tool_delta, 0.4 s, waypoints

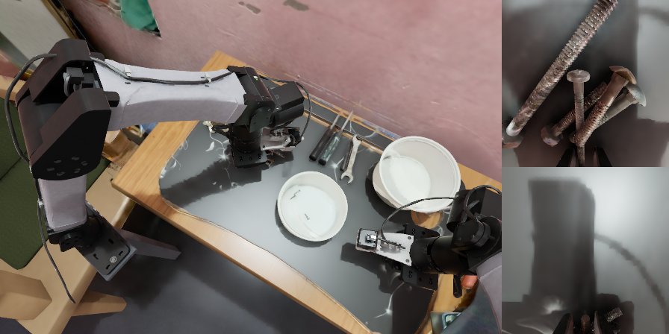R 288 600 28, -15 99 3, 27 1 96, 18. L -11 608 249, -4 100 -2, 19 -1 -98, 16. Camera 619, 0 94 35, 100 0 0

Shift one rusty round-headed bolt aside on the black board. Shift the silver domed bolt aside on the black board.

R500500499500500500493 L501499502500499500493
